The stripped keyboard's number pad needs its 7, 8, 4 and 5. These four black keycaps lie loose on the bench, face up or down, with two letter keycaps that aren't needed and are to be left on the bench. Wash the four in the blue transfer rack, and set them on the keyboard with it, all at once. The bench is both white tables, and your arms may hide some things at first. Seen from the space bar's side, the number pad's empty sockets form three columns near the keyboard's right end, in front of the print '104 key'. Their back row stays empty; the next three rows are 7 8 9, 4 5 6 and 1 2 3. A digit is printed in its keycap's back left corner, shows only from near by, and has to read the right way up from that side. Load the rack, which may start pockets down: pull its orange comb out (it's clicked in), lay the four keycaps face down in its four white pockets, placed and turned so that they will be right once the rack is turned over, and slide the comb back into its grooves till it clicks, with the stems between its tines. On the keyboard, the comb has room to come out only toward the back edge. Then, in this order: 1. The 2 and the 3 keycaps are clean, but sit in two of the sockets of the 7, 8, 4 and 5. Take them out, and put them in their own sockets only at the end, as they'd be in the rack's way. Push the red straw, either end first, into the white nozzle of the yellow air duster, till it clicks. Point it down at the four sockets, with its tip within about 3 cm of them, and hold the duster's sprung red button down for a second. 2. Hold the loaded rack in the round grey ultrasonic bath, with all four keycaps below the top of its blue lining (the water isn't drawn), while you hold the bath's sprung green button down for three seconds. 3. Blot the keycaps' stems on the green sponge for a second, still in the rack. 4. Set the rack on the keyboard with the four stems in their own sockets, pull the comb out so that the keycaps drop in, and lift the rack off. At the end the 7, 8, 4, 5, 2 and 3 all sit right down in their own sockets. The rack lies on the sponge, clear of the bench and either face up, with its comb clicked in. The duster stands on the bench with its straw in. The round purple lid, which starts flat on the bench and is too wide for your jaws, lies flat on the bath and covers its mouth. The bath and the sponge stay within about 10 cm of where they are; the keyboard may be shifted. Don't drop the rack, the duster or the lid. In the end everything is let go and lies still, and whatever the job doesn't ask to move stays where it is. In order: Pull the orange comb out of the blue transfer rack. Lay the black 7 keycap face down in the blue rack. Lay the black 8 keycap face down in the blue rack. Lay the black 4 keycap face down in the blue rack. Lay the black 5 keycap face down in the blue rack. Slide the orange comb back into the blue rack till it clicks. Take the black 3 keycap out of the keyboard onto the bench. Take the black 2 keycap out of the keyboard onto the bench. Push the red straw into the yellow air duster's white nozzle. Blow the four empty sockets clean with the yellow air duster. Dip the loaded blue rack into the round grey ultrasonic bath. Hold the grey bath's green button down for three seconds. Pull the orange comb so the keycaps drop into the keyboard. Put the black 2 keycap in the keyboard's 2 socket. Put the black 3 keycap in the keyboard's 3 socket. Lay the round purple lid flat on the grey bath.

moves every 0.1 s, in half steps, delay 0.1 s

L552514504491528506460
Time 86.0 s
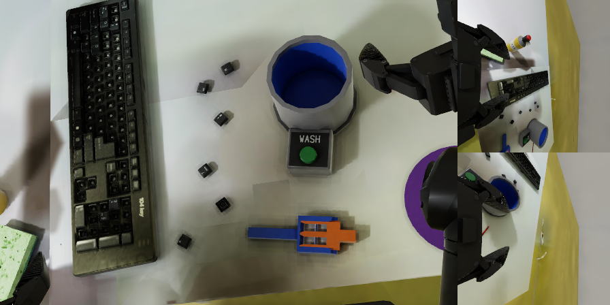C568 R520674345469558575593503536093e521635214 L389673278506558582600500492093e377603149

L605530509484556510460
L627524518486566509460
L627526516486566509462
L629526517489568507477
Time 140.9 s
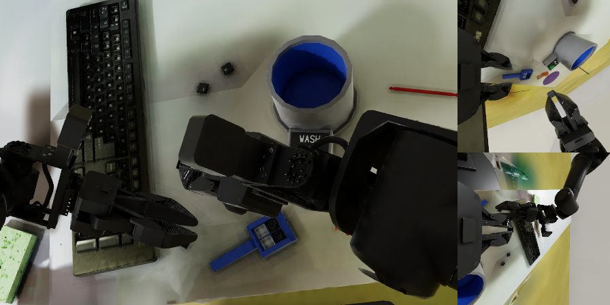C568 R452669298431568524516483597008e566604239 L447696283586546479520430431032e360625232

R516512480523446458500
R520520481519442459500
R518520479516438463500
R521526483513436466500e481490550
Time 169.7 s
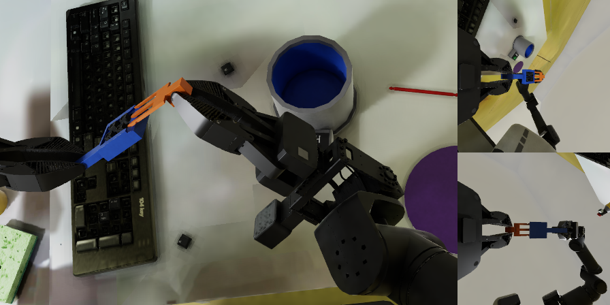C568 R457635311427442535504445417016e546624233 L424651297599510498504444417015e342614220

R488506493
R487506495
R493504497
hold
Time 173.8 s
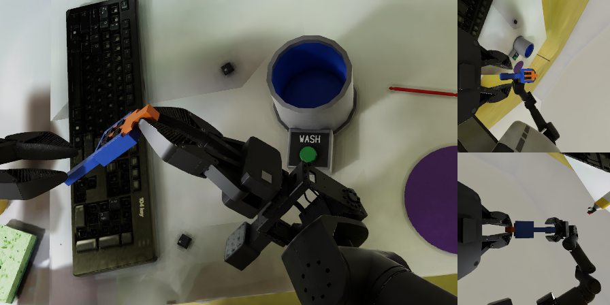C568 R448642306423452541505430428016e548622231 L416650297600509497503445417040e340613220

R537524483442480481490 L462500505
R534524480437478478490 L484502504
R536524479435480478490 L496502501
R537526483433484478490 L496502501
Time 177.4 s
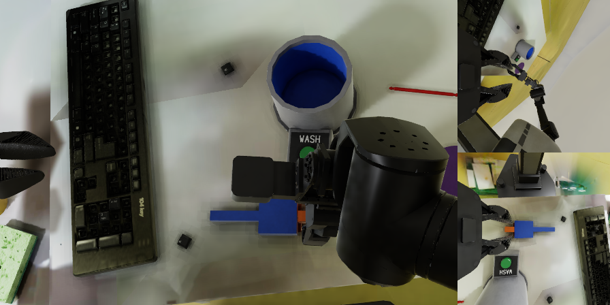C568 R485708288470596501504500600036e561610241 L412655298597523499511451413030e336609219

L489576480532508560485
L490584476530510561495
L492592475526514560500
L492600475524516560500
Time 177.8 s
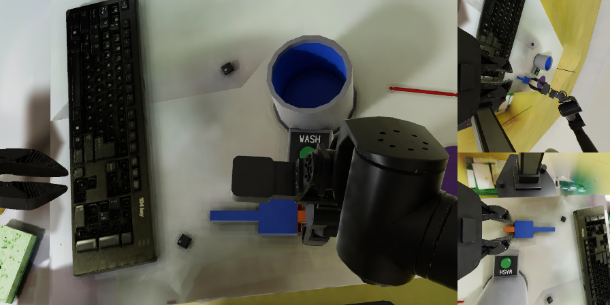C568 R485708288470596501504500600036e561610241 L409671295580560502520476405020e333605217

L495606477524518558500
L496612474520522559500
L503600479511516540500
L513582485507510521500
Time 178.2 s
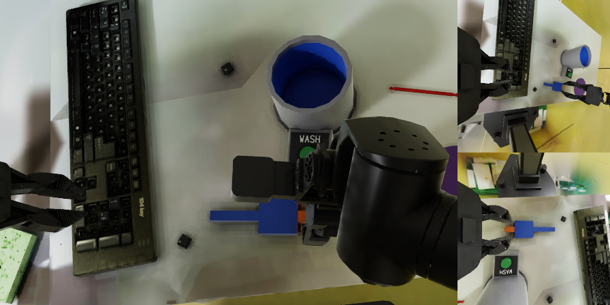C568 R485708288470596501504500600036e561610241 L407695292550587506512499401020e335607219

L503550493503504512500
L503516495
hold
hold
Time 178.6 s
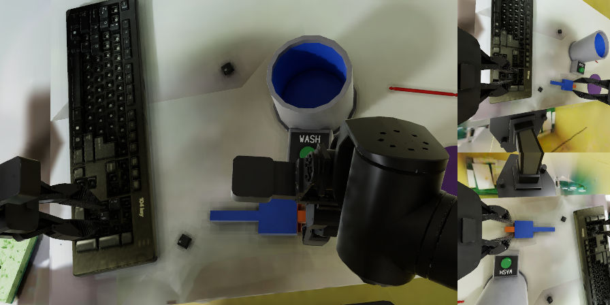C568 R485708288470596501504500600036e561609241 L408700291547588505511500401020e337609220

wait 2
L498512499
L498526499
L501524498
L501516496
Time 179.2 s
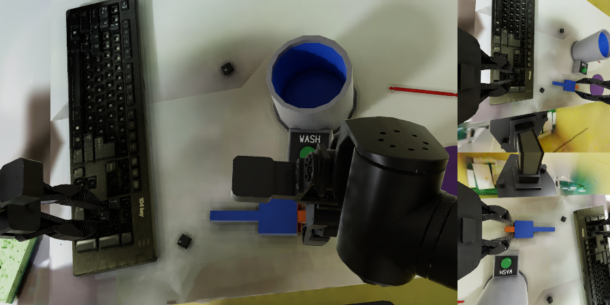C568 R485708288470596501504500600036e561609241 L407703291547588505511500401020e337610220

L502506500
L500506498
L500506498500500500495
L500504498500500500495
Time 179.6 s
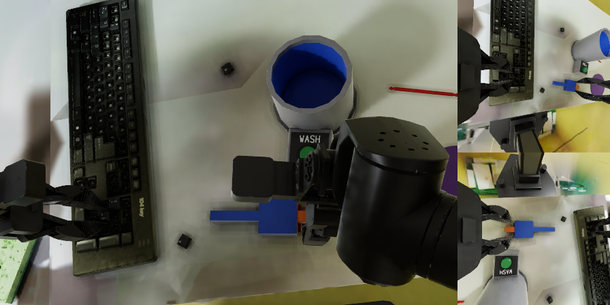C568 R485708288470596501504500600036e561609241 L407703291547588505511500401019e338610220

L499506496500498500492
L498506499500498500492
L498506499500500500493
L497506497499500502494
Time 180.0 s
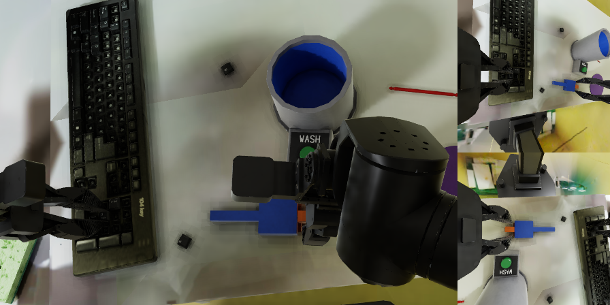C568 R485708288470596501504500600036e561609241 L408703291548588505510500401015e338610220

L497506497499498502495
L497506497500498502495
L497506497500500500506
L497506497
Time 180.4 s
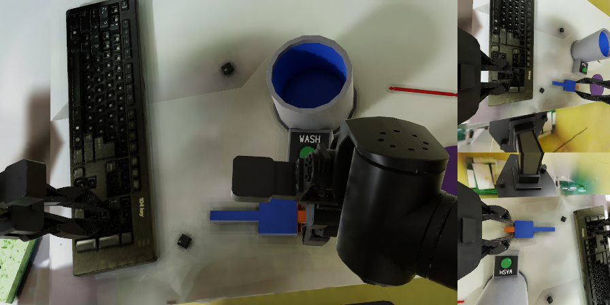C568 R485708288470596501504500600036e561609241 L408703291548588506510501401015e338610220

L495506497
L495506497
L497506497
L497506497
L495506497
L495506497
L497506497
L497506497
L495506497
L495506497
L497506497
L497494497
L495484497
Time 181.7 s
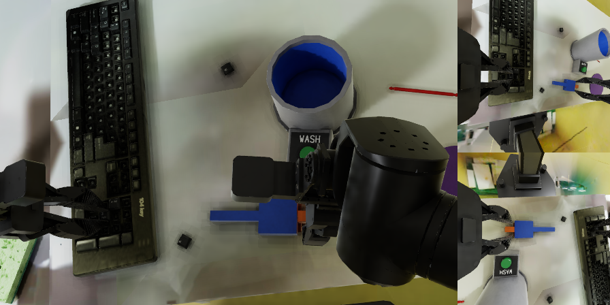C568 R485708288470596501504500600036e561609241 L407703291547588505511500401015e338610222

L526464504500518502500
L553450515501538504500
L591460530502558501500
L610482534502574501500
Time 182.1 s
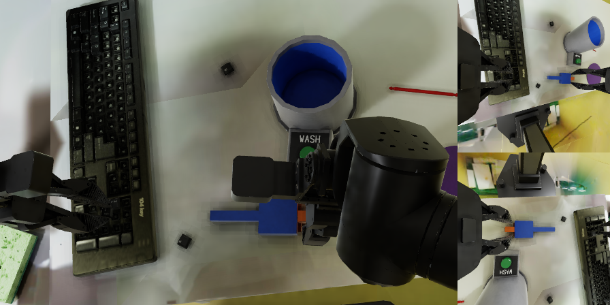C568 R485708288470596501504500600036e561609241 L419695294544589490478500402015e346612233

L610512534500574498500
L603528536499568496500
L559550523500540498500
L527562512500518500500
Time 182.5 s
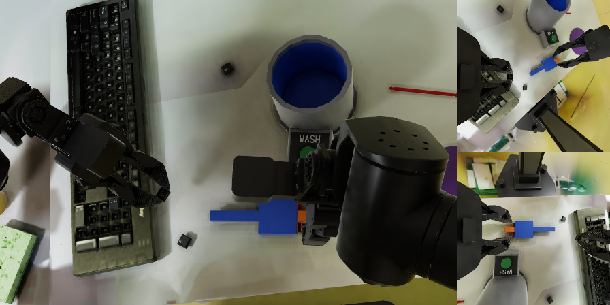C568 R485708288470596501504500600036e561609241 L436700299539588474443501418015e359615249

L502550501
L504524501
L503506503500498500514
L502502500500500500511
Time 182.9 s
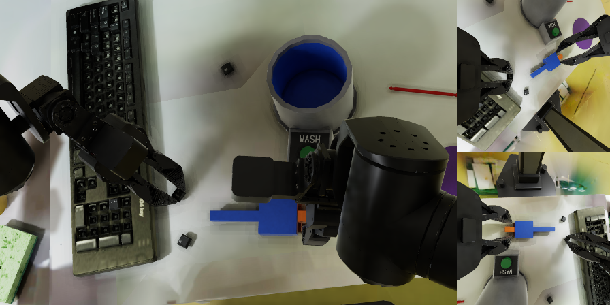C568 R485708288470596501504500600036e561609241 L436707299538588472441500419017e365616253

L502502500500500498508
hold
hold
L504498501
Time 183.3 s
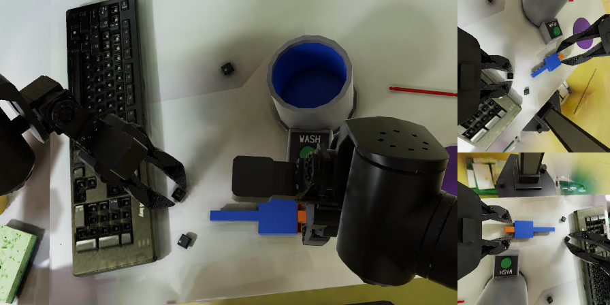C568 R485708288470596501504500600036e561609241 L436707299538588472441500419025e366616253

L504498501
hold
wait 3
L502490500
L500478500
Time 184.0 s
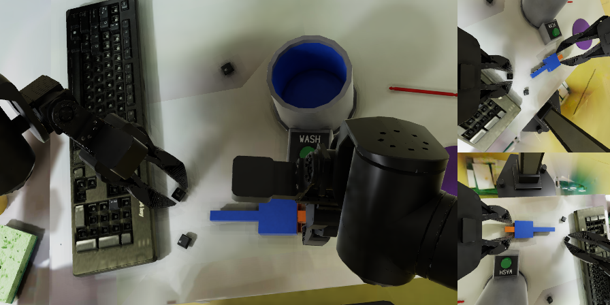C568 R485708288470596501504500600036e561609241 L437706299539588472441500419025e364615252

L489460498505506503500
L479448499512512506500
L458460497525532511495
L437480494536550514495
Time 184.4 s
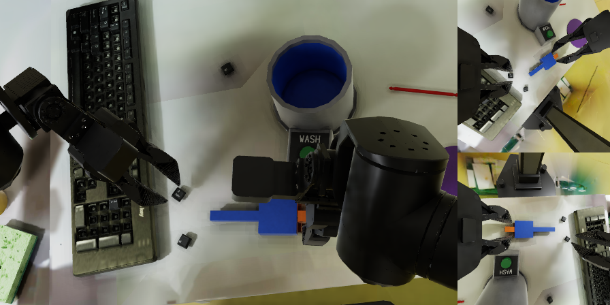C568 R485708288470596501504500600036e561609241 L433698299532592477432506427024e359612251

L427490488537558518495
L425492488536560521500
L429492488532560523500
L429492488529560526500
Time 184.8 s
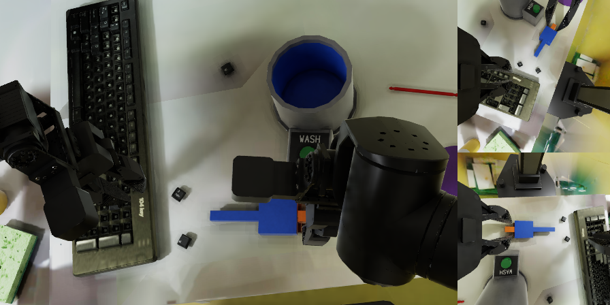C568 R485708288470596501504500600036e561609241 L418696297511599493407508465020e350607250

L448512489521544520500
L464530494513528513500
L482524492504514507500
L491510496
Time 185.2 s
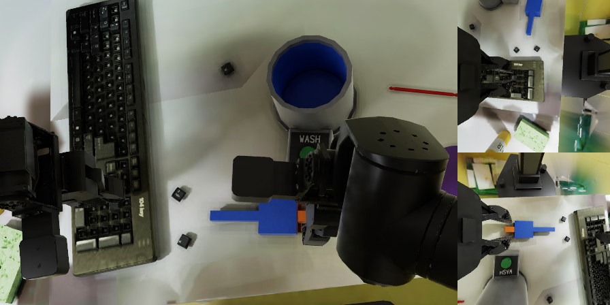C568 R485708288470596501504500600036e561609241 L411700296500600502401501489020e347604250

hold
hold
hold
L498510500
L498520500
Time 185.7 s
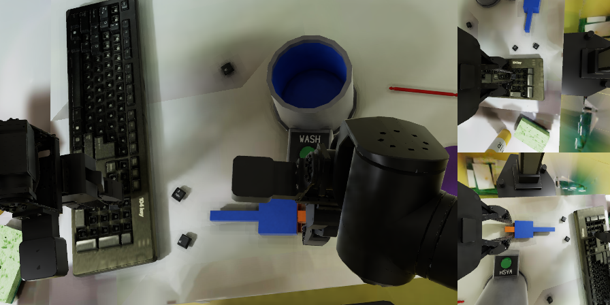C568 R485708288470596501504500600036e561609241 L411701296500600502401500489020e347604250

L498520500
L499516496
L500508498
L500504498
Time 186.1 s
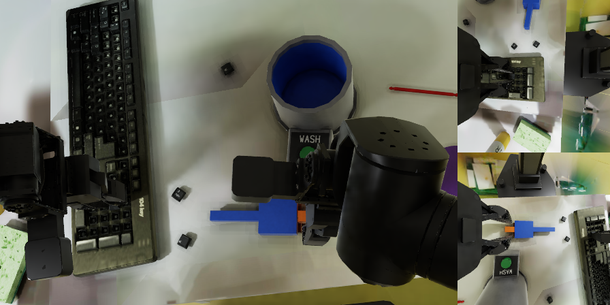C568 R485708288470596501504500600036e561609241 L410703296500600502401500489020e348605250

L500502498500500500495
L500502498500500500495
L500502498500500500492
L500502498500500500493
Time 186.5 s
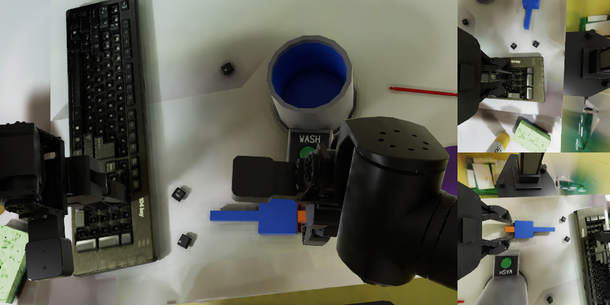C568 R485708288470596501504500600036e561609241 L410703296500600502401500489015e348605250

L500502498500500500494
L500502498500500500495
L500502498500500500495
L500502498500500500506
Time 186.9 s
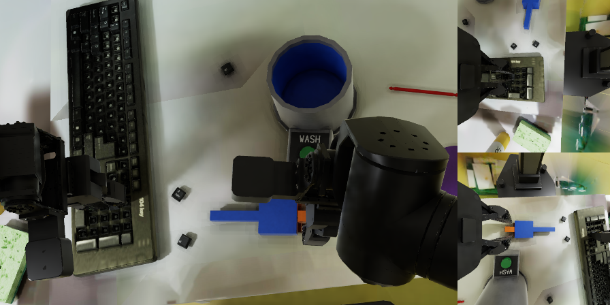C568 R485708288470596501504500600036e561609241 L410703296500600503401500489015e348605250

hold
hold
hold
L500490498
L500480498
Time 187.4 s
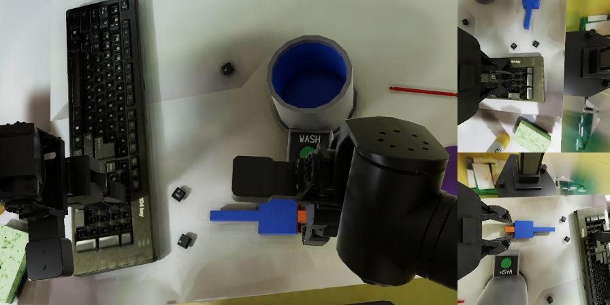C568 R485708288470596501504500600036e561609241 L411702296500600502401500489015e348604251

L518448514500496500500
L538424530
L575438559504492499500
L597466572502488500500
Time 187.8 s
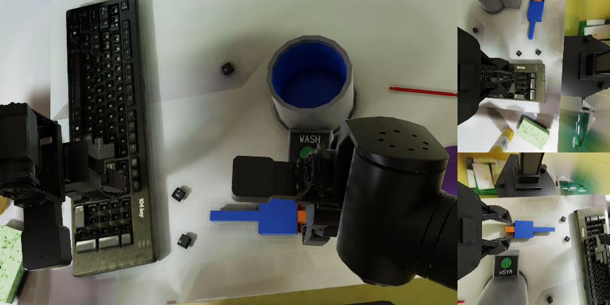C568 R485708288470596501504500600036e561609241 L417692301499600503401500485015e353604254

L595518564500490498500
L579556560502490500500
L542576531500494502500
L521574510
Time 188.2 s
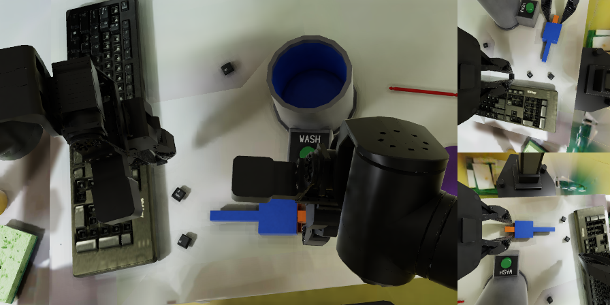C568 R485708288470596501504500600036e561609241 L434702313501600504402501480015e369608262

L500550500
L500524498
L499508502500498500514
L498502500500498500511
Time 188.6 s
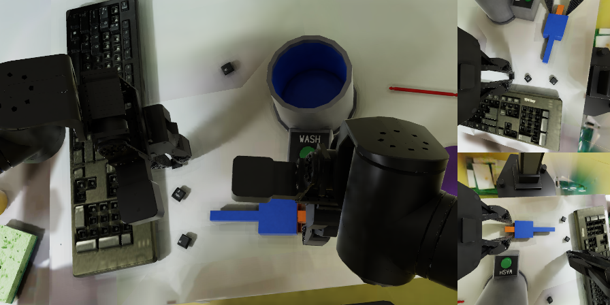C568 R485708288470596501504500600036e561609241 L434707313500600503402501479018e373610263

L498500500498500500508
hold
hold
hold
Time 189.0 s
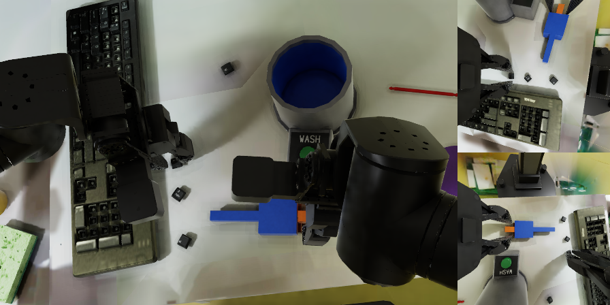C568 R485708288470596501504500600036e562609241 L434707313500600502402500479025e373610263

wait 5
R500490500 L500490500
R500478500 L500478500
R509454512501502504500 L489460498505488497500
R518438527 L477446497511478493500
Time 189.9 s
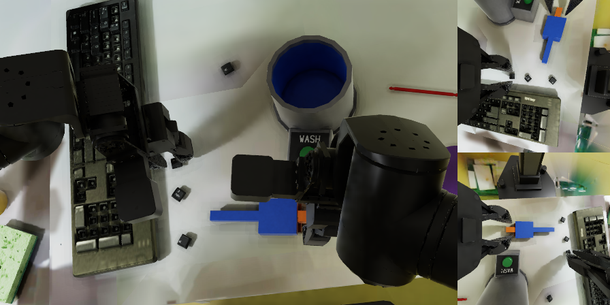C568 R487701289470595501505500600036e565606241 L433701313500600504403502474025e367610258

R553446562504506507486 L452464480518456488540
R576458587503508514486 L433484475525438484540
R606476603502512510490 L420500457524432480540
R603484601503514512500 L425498458526430478524
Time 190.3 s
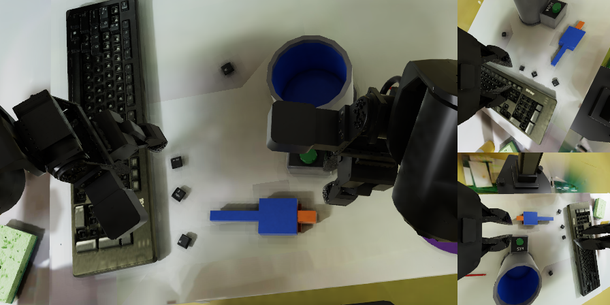C568 R499694304462592504509500600024e569599241 L421698310505597522421517441064e353613244

R602498602503514512500 L423498458525430476512
R604508603503514512500 L422500456524432472505
R597520601501512514500 L419500459521434468500
R595530599501512514500 L419500459521436466500
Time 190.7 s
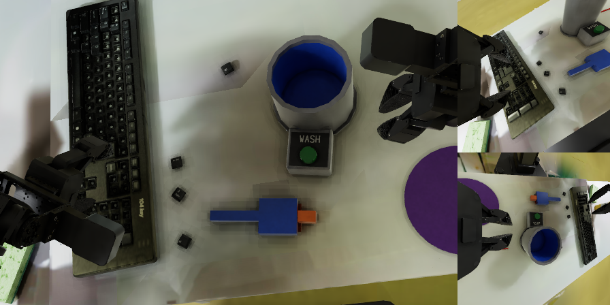C568 R518695324453588508516499599023e568599244 L405697304508590544465544417076e343615220

R573544576502512508500e442550544 L416496464522436464500e479488382
R549554552501508506500 L415498462524438460500e486482378
R516534523499504504500 L411496463523438456500
R507510511 L406496464522440454500
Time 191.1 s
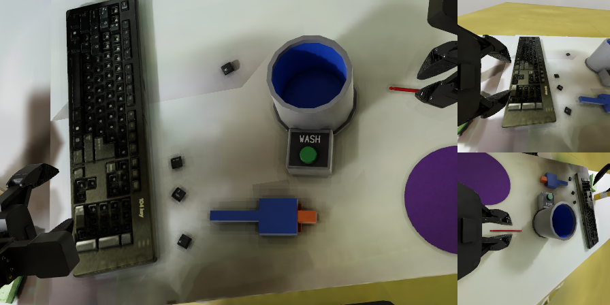C568 R529704334449585511521500598023e559606251 L390696298511577563520560423076e340611197

R499498504 L405492471524444451500
L398496468521446450500
R498502499 L396498467520450446500
R496502499 L396500467520454444500
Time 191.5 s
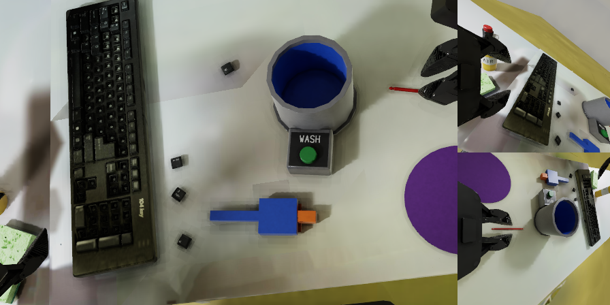C568 R529703335449586511521500598023e558606252 L375694293513560579569552449076e342606177

R498500499 L393504465519456442500
L397504464521458440500
L406508466519460442500
L411510471520462444500
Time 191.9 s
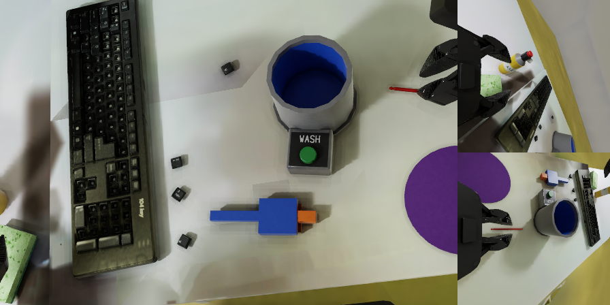C568 R529703335449585511521500598023e558606252 L356693287511540591596518480076e350608169

L443514509514474462500
L470524540506486482500
L493508539504496493500
L497502513
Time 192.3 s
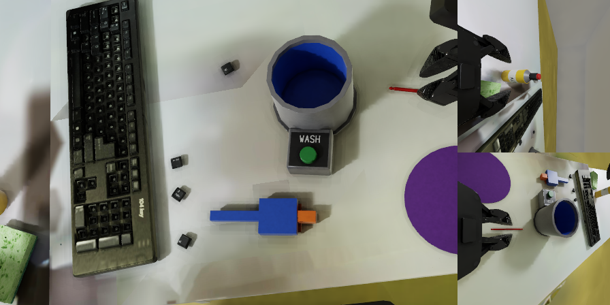C568 R529703335449585511521500598023e558606252 L349695291507532595600500493076e357615171

hold
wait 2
L504508518498508500500
L508514535500516500500
L503512547502518501500
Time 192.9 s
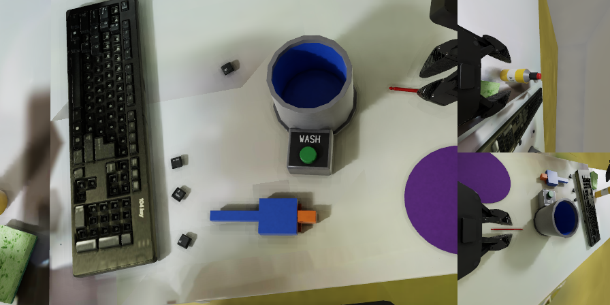C568 R529703335449585511521500598023e558607252 L350697294512532594599500487076e356617175

L503514547500518500500
R498518500 L503514549500518500500
R498536499 L503514549500518502500
R496532499 L501510533500510502500
